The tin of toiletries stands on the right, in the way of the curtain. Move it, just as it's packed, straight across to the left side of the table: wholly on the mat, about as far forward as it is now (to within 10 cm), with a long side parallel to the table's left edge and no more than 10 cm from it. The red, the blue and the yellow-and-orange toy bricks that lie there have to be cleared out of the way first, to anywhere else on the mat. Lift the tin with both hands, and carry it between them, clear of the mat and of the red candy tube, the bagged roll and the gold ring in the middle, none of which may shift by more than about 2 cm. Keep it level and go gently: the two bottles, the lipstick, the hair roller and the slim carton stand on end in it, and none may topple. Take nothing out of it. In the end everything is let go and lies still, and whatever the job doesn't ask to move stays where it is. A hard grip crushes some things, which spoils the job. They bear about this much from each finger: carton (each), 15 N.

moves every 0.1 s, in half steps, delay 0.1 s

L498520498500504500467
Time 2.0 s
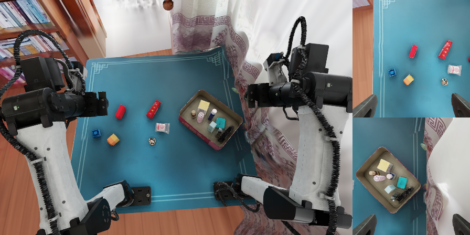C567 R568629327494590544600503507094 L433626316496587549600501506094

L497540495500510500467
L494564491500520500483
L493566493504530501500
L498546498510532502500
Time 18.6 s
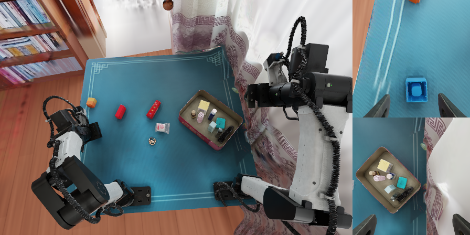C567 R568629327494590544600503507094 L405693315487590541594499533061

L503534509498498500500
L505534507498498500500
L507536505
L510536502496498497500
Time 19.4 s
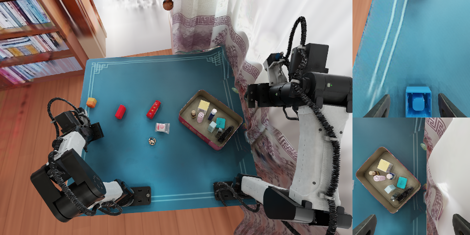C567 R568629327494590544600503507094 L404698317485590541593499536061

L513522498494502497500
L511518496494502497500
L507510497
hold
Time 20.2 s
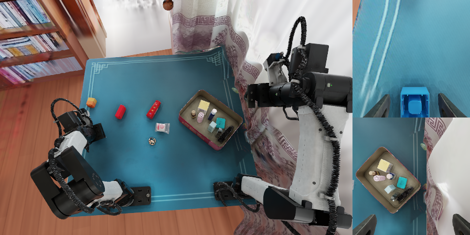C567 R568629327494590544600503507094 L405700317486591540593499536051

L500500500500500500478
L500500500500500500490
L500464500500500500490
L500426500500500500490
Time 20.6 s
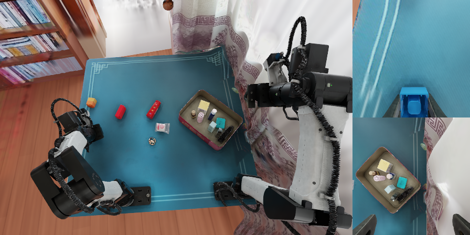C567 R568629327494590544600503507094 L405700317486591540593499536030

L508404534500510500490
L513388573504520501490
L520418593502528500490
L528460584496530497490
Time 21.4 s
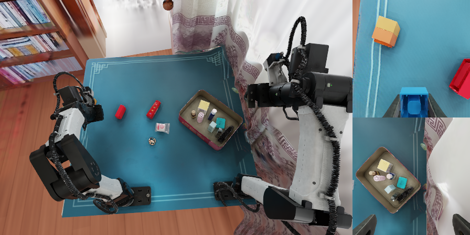C567 R568629327494590544600503507094 L409688335492591540598500520031

L527478588503534496490
L528484570501530496490
L527502564501528496490
L526516558499526494490
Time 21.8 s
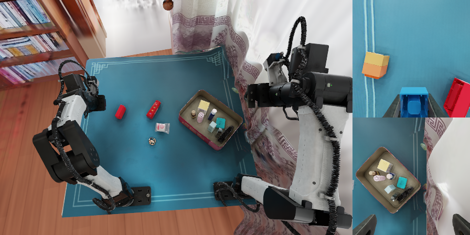C567 R568629327494590544600503507094 L410687348496591542600501508031

L526524560499526494490
L521514551501522494490
L516510533505518495490
L508508522507512497490
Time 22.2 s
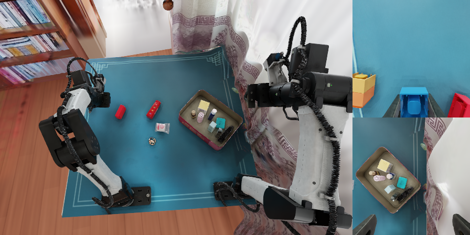C567 R568629327494590544600503507094 L413694355500592539600500498031

L505510519509510497490
L505516517507508497490
L508520512505508495490
L509522506503508494490
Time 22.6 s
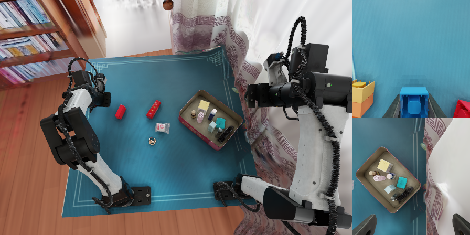C567 R568629327494590544600503507094 L413696357501591540600501496031

L509522504503508494490
L509520506503508494490
L509520506503506494490
L509514506503506494490
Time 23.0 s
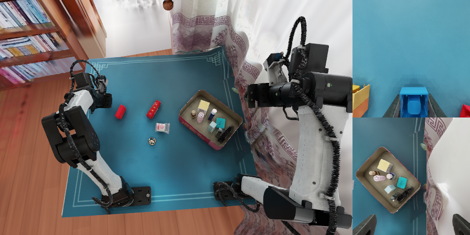C567 R568629327494590544600503507094 L413699357501591540600501496031

L509510504503506494490
L509504506503506494490
L509504504503506494490
L509504504501506494490
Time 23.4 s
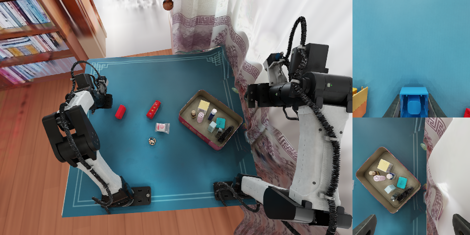C567 R568629327494590544600503507094 L413700357501591541600501496031

L510504502501506494490
L508504501501506496490
L506502501501506496490
L504502501
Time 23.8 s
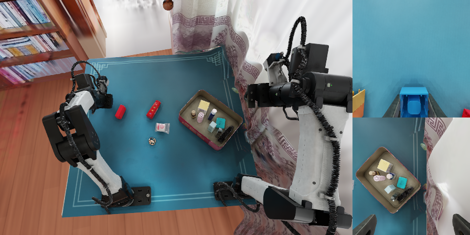C567 R568629327494590544600503507094 L414700358503591542600500494031

hold
hold
hold
hold
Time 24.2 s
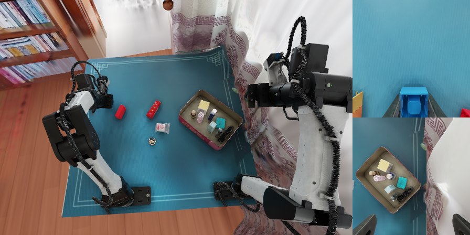C567 R568629327494590544600503507094 L415700358504591542600499492031

L500502498498498500524
L500502498498498500524
L500470498498498500516
L496432499
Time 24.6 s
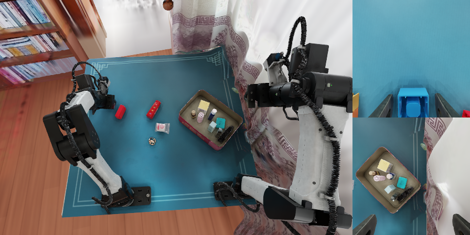C567 R568629327494590544600503507094 L415702358505591541600498492053

L507400493502506502500
L519372487506514503500
L539392466508520503500
L551418456509522504500
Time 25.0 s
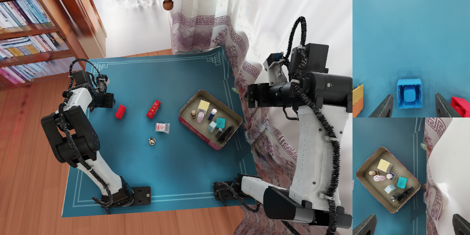C567 R568629327494590544600503507094 L416695356507592538599497489053

L558454451508522503500
L554484449502520502500
L534486468502514502500
L524478480506510503500
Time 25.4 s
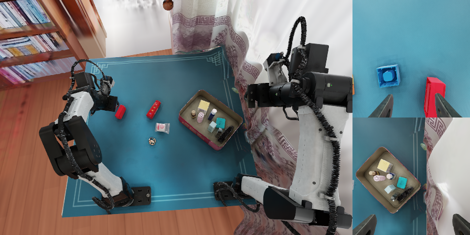C567 R568629327494590544600503507094 L424691349512592538598496479053

L519472483509510504500
L522472480509510504500
L521470485509510504500
L518470493511508506500
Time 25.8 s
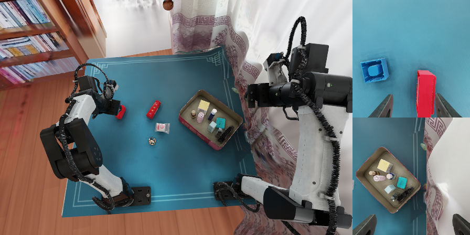C567 R568629327494590544600503507094 L427692346514592535597495475053

L515470495511508506500
L516472493511506506500
L514472492513506504500
L509470497513504504500
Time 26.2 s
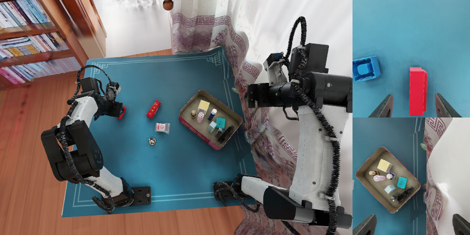C567 R568629327494590544600503507094 L430693344515593534596495472053

L506468503513504504500
L501466508513502506500
L501466508513502506500
L501468506511502506500
L501468506511502506500
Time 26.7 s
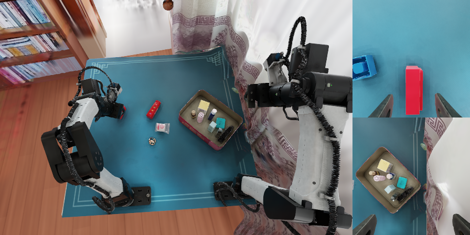C567 R568629327494590544600503507094 L431693343515592535596495471053

L499472506511502504500
L497484504508500503500
L498496500
L498504500
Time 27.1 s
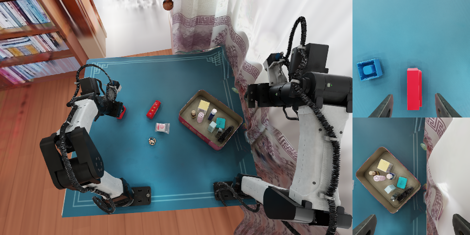C567 R568629327494590544600503507094 L431688344514591540595498470053

hold
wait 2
L498520502
L500536502
L500546502
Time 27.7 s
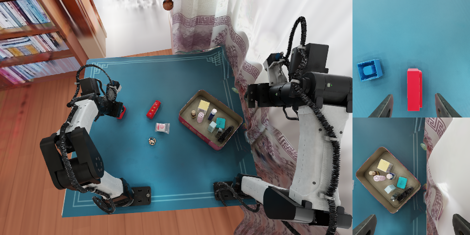C567 R568629327494590544600503507094 L431689344514590541595499470053

L499548504
L499546506
L501544506496500499500
L501540504
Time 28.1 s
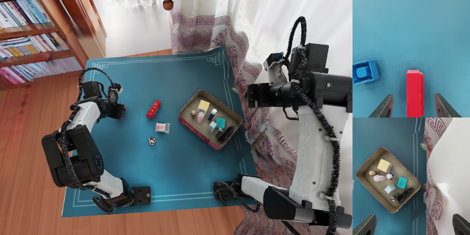C567 R568629327494590544600503507094 L431693344514590541595499470053

L501538504
L500538502
L500540500
L502536498494500499500
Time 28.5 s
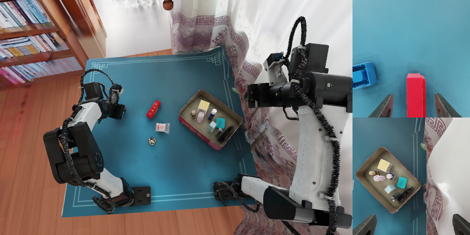C567 R568629327494590544600503507094 L431696345514590542595500470053

L502530498494500499500
L500524498
L501522496494500499500
L501524496494500499500
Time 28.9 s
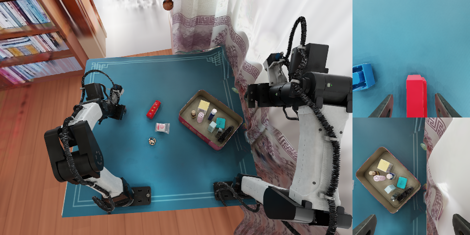C567 R568629327494590544600503507094 L431697345514590542595500470053

L501524496494500499500
L501520496494500499500
L501512496
L500504498
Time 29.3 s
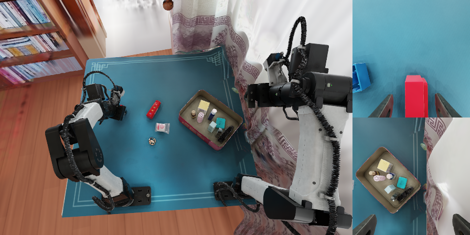C567 R568629327494590544600503507094 L431700345514591540595499470053

hold
hold
L500500500500500500460
L500500500500500500460
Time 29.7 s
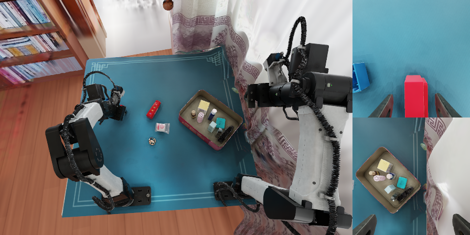C567 R568629327494590544600503507094 L431700345514591540595498470044

L500500498500500500477
L500500500500500500490
L502472502498500500490
L505444505500500500490
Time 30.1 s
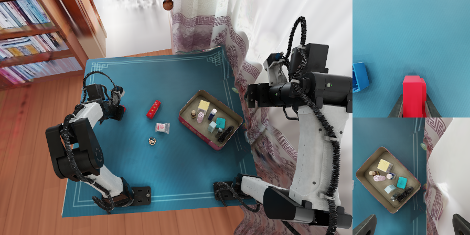C567 R568629327494590544600503507094 L431700345514591540595498470023

L526434523500490500490
L545428545502482502490
L546430551504478503490
L547442555504470501490
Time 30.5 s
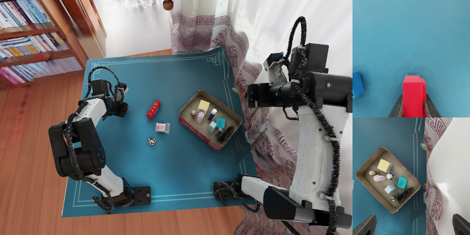C567 R568629327494590544600503507094 L437696348514591538595498470023

L541460554502462500490
L541474556500460500490
L543492556498460500490
L537502551498462500490
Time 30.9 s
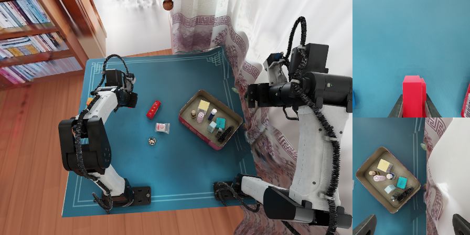C567 R568629327494590544600503507094 L446692356510590541598499479023

L527504543500464500490
L515498539502470500490
L502498533504476501490
L495500530506482501490
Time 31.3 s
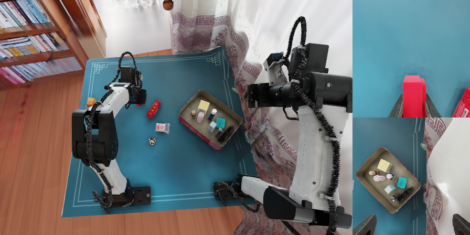C567 R568629327494590544600503507094 L454696361505592539600498491023

L491502525506486501490
L493500527508490501490
L495500526508492501490
L496502524508492501490
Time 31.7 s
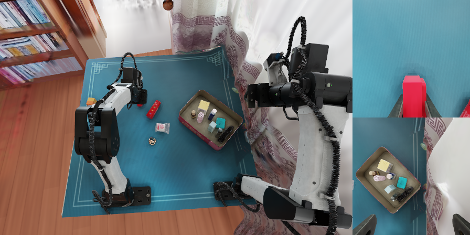C567 R568629327494590544600503507094 L454699362504592538600498495023

L496504522508492501490
L494506519508492501490
L495502515506494501490
L494500511504494503490
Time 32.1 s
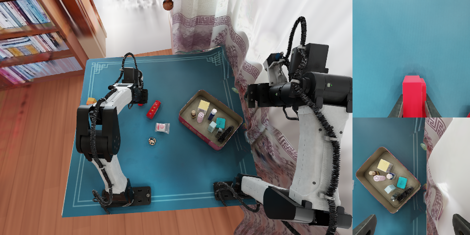C567 R568629327494590544600503507094 L454700363504592540600498496023

L495500507504494503490
L493500507504494503490
L493500507502494502490
L493500507502494502490
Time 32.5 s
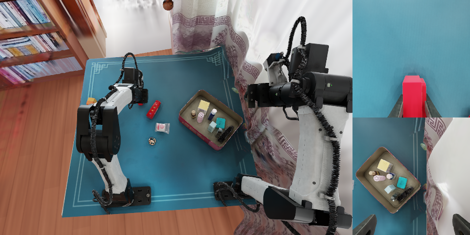C567 R568629327494590544600503507094 L455700364503591541600498496023

L493500505
L495500505
L497500504
hold
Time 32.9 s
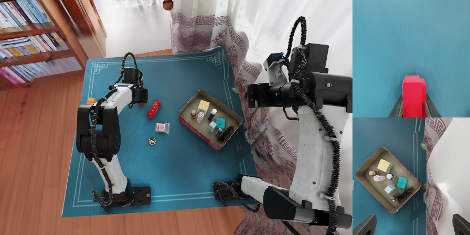C567 R568629327494590544600503507094 L454700364502591542600499498022

hold
hold
hold
R500506502500498500460 L500500502500500500518
R497512506500496500460 L500500502500500500518
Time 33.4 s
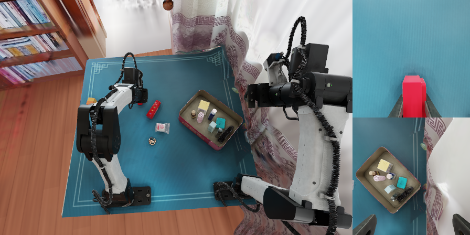C567 R568629327494590544600503507085 L454700364501591542600499498024

R494526511502488500460 L500474500500500500513
R491536519502482500478 L502442502
R487540526506476501488 L504410503
R484536532510472500500 L506386499
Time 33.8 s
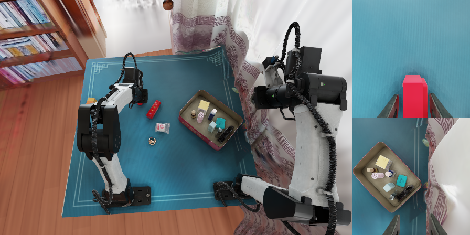C567 R568635327493591540599503510035 L454700364501592540600500499039

R484532532512472500500 L507380493
R483532536514470502500 L529388475
R481536537514468502500 L548404458502498498500
R484530534514472502500 L549426454
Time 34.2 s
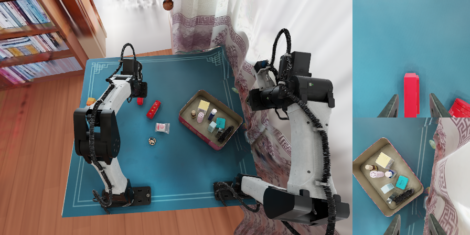C567 R566642330488591540598503522034 L456688365501591541600500499039

R484534534512472502500 L554444449500490498500
R485536536512472502500 L555458443502478498500
R485538536509472504500 L553466441502474498500
R485544536509472504500 L559472433500468500500
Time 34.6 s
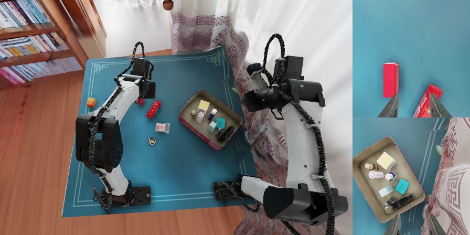C567 R564648333483590540594503533034 L467683360500591541600499501039

R485544538509470504500 L552474434500460500500
R486542534509472504500 L544476437500456500500
R485542536509472504500 L543476432500452500500
R486544534509472504500 L543476431502450500500
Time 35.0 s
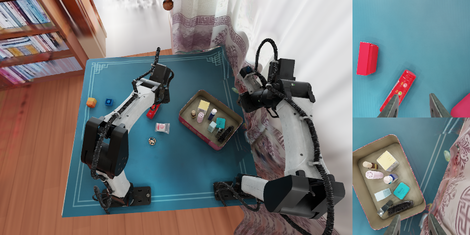C567 R562655337478590539590503544034 L480683353494591541599499515039

R486544532509472504500 L538472436502452500500
R484546532509472504500 L540470438504452501500
R484546532509472504500 L540468444504450501500
R484544532509472506500 L539470450504450503500
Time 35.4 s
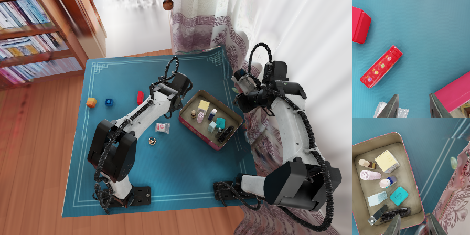C567 R561662340474589537585502553034 L490683344488591539595499531039

R484544530509472506500 L542480447499450504500
R483546529507470505500 L539490440497448508500
R483542525507472505500 L531492439495452507500
R484538523507474505500 L527490438494454509500
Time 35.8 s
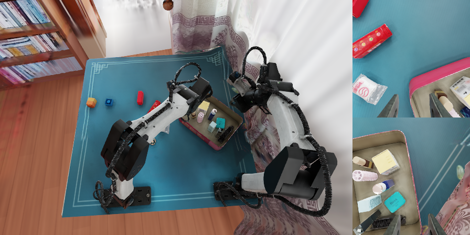C567 R560669344470588535578502562034 L502680339483591539587495550039

R485532518507478505500 L519488440496458509500
R485526516507480505500 L513488448496462509500
R486522512505482505500 L505488450496468511500
R488518508503486507500 L491488462496474511500
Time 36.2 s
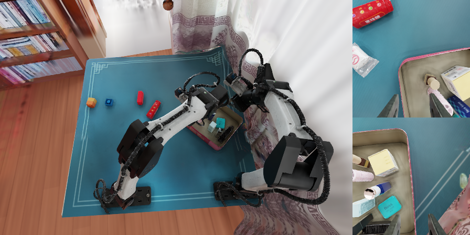C567 R559674347467588534571500570034 L514680331477591534575494565039

R487516506503488507500 L486486467496480513500
R487514504501490506500 L485486471494484513500
R489514504501492506500 L487486473496488513500
R489514502501492506500 L487488471494492513500
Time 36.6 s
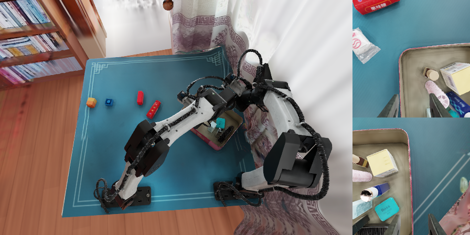C567 R558675348466588534569499572034 L517679328474591532569494572039

R489512502501492506500 L485490471494492513500
R487512502501492506500 L487488473494494513500
R488514500501492506500 L487488473494494513500
R488514500499494508500 L482490476494496513500
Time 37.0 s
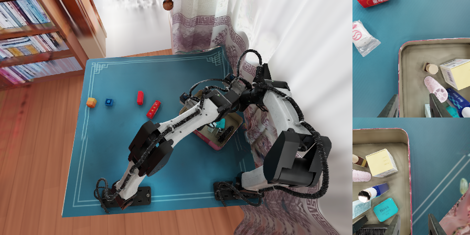C567 R558676348465587534568499573034 L520679327473591531566494574039

R488512498499494508500 L477490480494496513500
R488512498499494508500 L475490481494498513500
R488510498499494506500 L475488483494498513500
R488510498499494506500 L475488483494500511500
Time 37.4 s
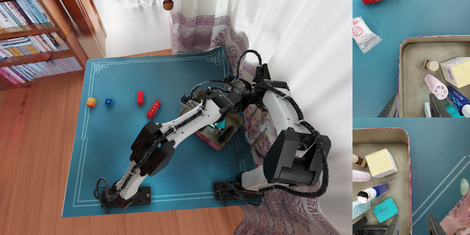C567 R558676348465587534568499573034 L520679326473591530565494575039

R490508498499496506500 L474488485494500511500
R494506499 L476490486494500511500
R496502499 L480490488496500509500
L487492494499500506500
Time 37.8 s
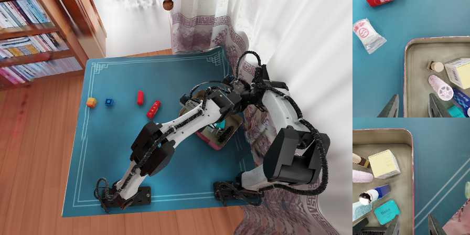C567 R557677348462587532566501575034 L519679325470591529565497576039

L492494497
L498494500
L500496500
L500496500
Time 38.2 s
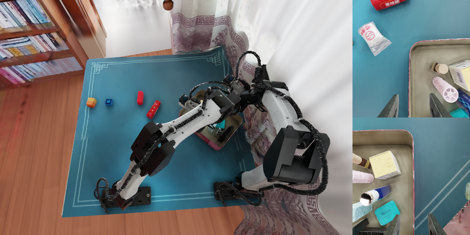C567 R556677348461586533566501575034 L517679324467590528565500576039

L500496500
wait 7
R500528500 L503524494500500498495
R500550500 L504546491500500500495
R500562500 L506562491
R501548506 L513554498
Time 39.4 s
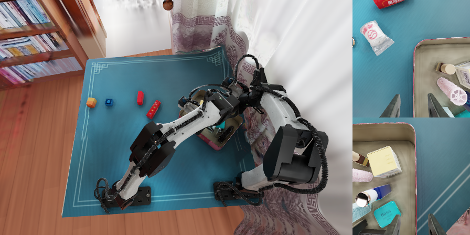C567 R556681347461587532566502575034 L516680322466590527565502576035

R502534513506502499500 L513548504503500494500
R501524514509502497500 L513544506503500494500
R502524513506502499500 L511544506
R502522513 L511538506
